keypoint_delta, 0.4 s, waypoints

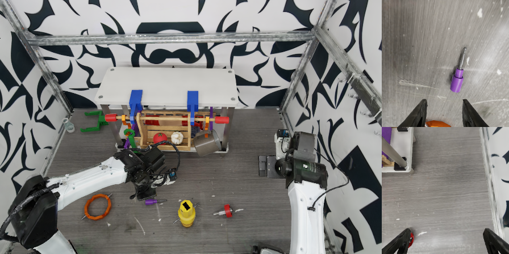R 276 664 380, 4 82 57, 100 -2 -5, 93. L -163 807 356, 2 99 15, 30 14 -94, 45. Camera 889, 0 77 63, 100 1 0

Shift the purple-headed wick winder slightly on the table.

R500500500496500500505501499 L515508503467497463481509477
